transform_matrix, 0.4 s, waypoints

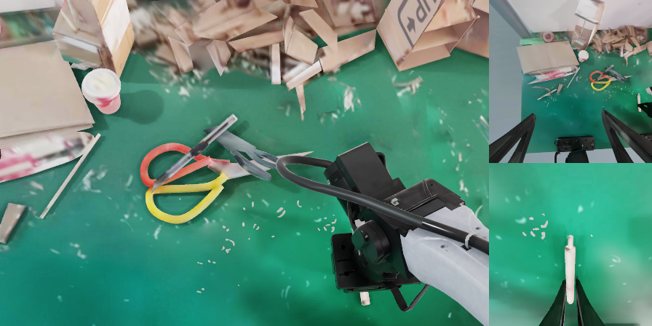R 196 -150 17, 0 0 -100, 0 -100 0, 11. L 270 267 314, 49 -2 -87, -1 -100 1, 92. Camera 53 14 803, 36 -3 -93, -7 -100 0
right matrix: 1.000 0.005 0.004 0.196 0.005 -1.000 -0.004 -0.150 0.004 0.004 -1.000 0.017; gripper: 0.011
left matrix: 0.870 -0.007 0.493 0.270 0.001 -1.000 -0.016 0.267 0.493 0.014 -0.870 0.314; gripper: 0.092

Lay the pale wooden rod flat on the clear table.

right matrix: 1.000 0.004 0.023 0.202 0.005 -1.000 -0.002 -0.148 0.023 0.002 -1.000 0.027; gripper: 0.037
left matrix: 0.870 -0.007 0.493 0.271 0.001 -1.000 -0.016 0.267 0.493 0.014 -0.870 0.314
